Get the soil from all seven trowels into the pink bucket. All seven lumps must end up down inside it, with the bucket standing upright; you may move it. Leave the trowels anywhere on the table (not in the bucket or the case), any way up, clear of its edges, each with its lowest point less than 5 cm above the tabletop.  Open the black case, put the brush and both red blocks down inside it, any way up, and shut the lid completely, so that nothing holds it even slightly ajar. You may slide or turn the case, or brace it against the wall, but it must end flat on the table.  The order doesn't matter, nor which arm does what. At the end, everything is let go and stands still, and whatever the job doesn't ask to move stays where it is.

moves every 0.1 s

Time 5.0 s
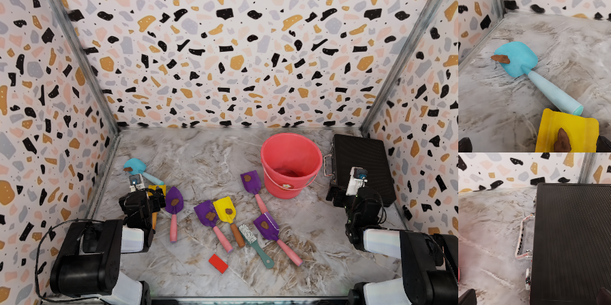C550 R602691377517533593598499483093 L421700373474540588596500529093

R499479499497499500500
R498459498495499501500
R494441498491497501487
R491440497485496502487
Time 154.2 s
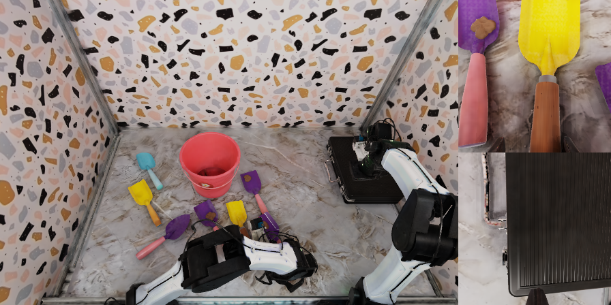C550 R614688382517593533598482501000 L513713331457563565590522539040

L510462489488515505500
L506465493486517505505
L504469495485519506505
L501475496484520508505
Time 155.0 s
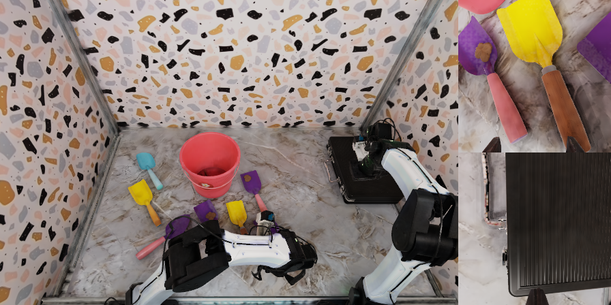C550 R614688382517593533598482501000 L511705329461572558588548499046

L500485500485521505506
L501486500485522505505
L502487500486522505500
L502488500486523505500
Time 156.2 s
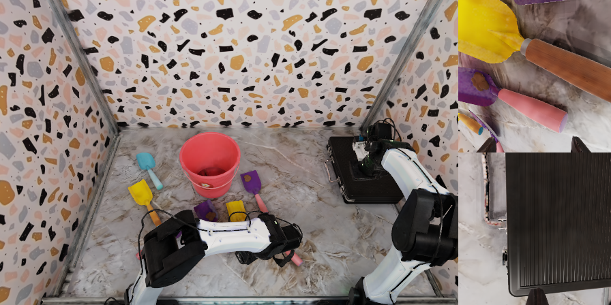C550 R614688382517593533598482501000 L503703331466584542542554427054

L505489500489525501500
L504489501489525500500
L504489502489525500500
L505489502489525500500
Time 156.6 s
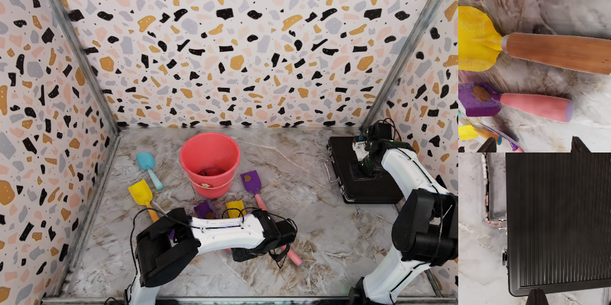C550 R614688382517593533598482501000 L501703331468587538519545413054

L506489501489525499500
L506489500490526499500
L505489500490526499500
L505489501490526498500
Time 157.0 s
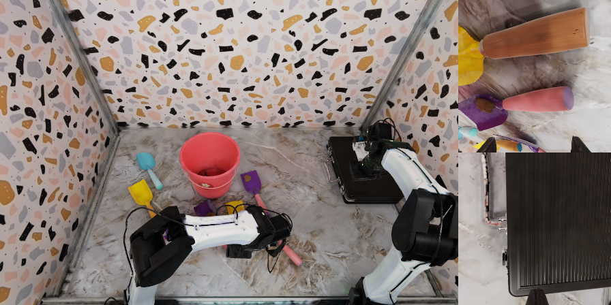C550 R614688382517593533598482501000 L500703331470589533494533406054

L506490502490526498500
L506490501491526498500
L506490501491527497500
L506490501491527497500
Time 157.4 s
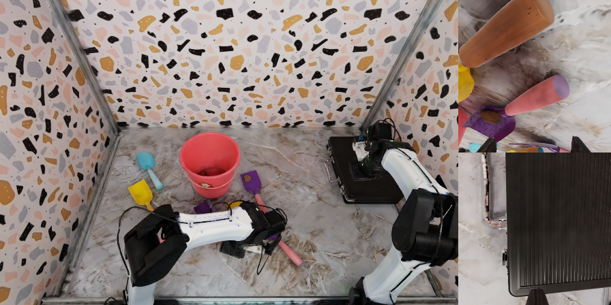C550 R614688382517593533598482501000 L498704331471591529473521406054

L506489501491527497500
L507490501491527496500
L506490501491527496500
L505490501492527496500
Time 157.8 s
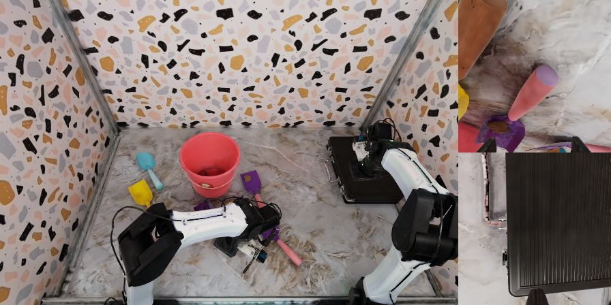C550 R614688382517593533598482501000 L496704332474593524447507416054

L506490501492527496500
L507490500492528495500
L507490501492528495500
L505490501494524494500
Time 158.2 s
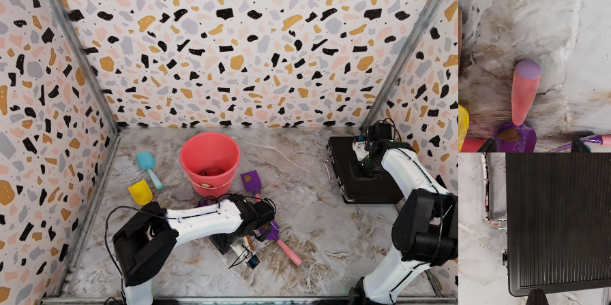C550 R614688382517593533598482501000 L494704332476595520427496431054

L505490502495520494500
L507490501497514493500
L509490501499509492500
L510490500501505492500
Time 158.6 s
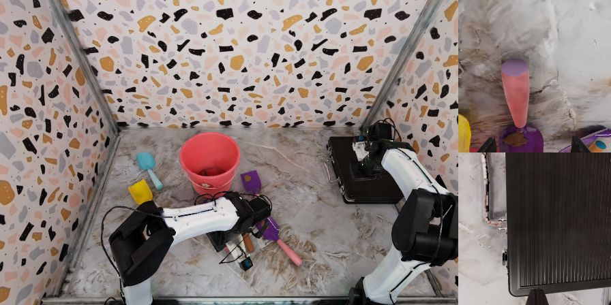C550 R614688382517593533598482501000 L493704332477596517419491442054

L511489500502502492500
L511489501502501491500
L511489501502500491500
L511489501502500491500
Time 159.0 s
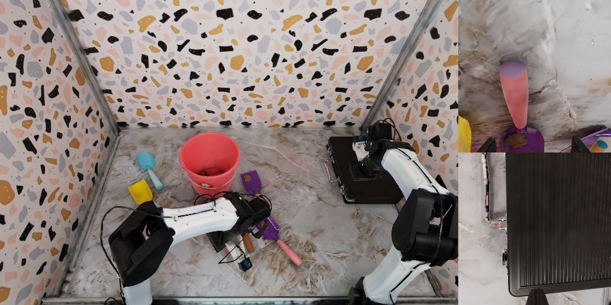C550 R614688382517593533598482501000 L493704332477596517418491443054

L511489501502500491500
L511489501502500491500
L511489501503500492500
L511489502503500492500
L511489502503500492500
L511489502503500492500
L511489502503500492500
L511489502503500492500
L510490501502500492500
L508493500501500494500
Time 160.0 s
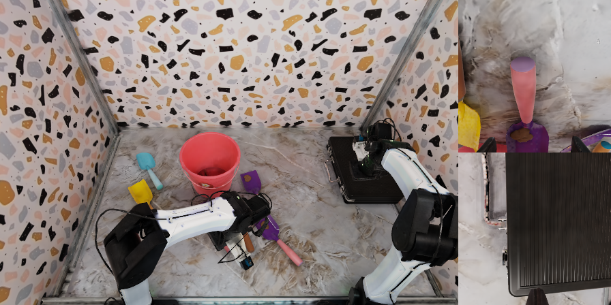C550 R614688382517593533598482501000 L494702332482596519418496443054

L505498500500500497500
L503500500
L503500500
L503500500
L503501500
L502500500
L503500500
L502500500
L504515501
L505530502500502499500
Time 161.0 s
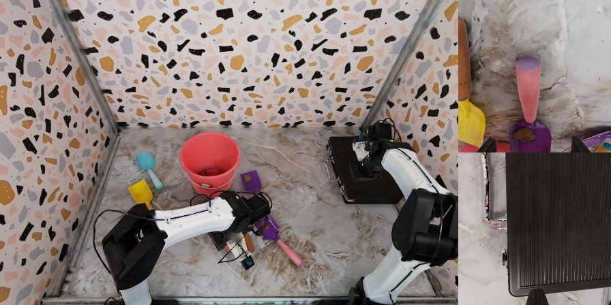C550 R614688382517593533598482501000 L495702333484597520418498443054

L504539502
L504542503
L506535505
L505528505
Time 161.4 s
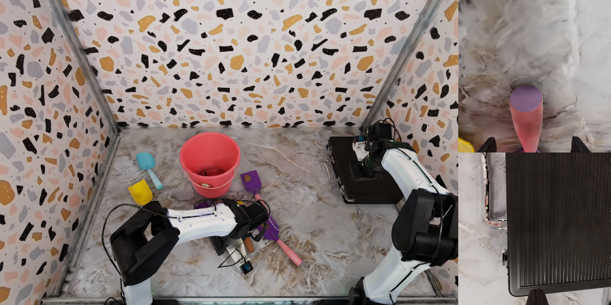C550 R614688382517593533598482501000 L495712333484597520417498444054

L504522504
L502519503
L500517502499501500486
L499517501499501501486
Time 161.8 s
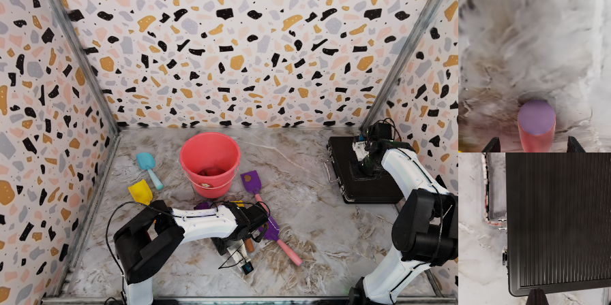C550 R614688382517593533598482501000 L496715334486597521417500445047

L498514500498500501480
L499512499498500501487
L498511499498500501489
L497510498498500502495
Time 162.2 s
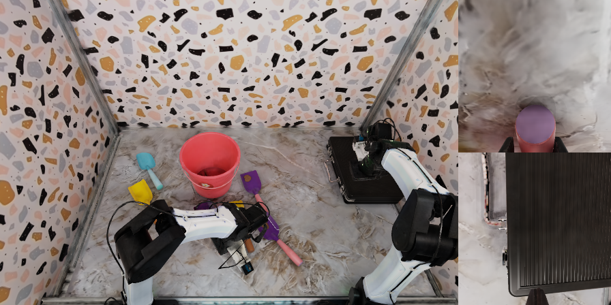C550 R614688382517593533598482501000 L497716334487597521416501445025

L497510498498500502495
L497509498
L497509498498500502495
L497509498
